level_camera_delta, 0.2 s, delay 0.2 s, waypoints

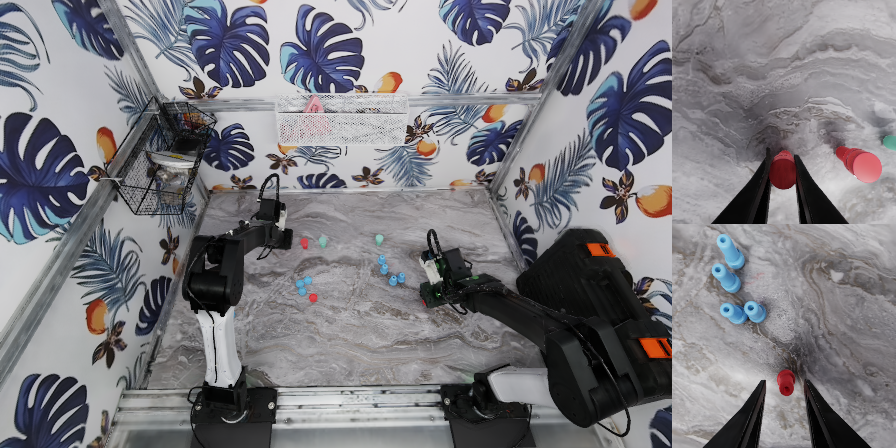R 257 822 409, -14 90 42, 95 1 30, 40. L -198 844 616, 7 87 50, 99 -1 -12, 25. Camera 881, -1 77 63, 100 2 0

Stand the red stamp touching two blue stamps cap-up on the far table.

R501501497499500500501 L497500501500499500494
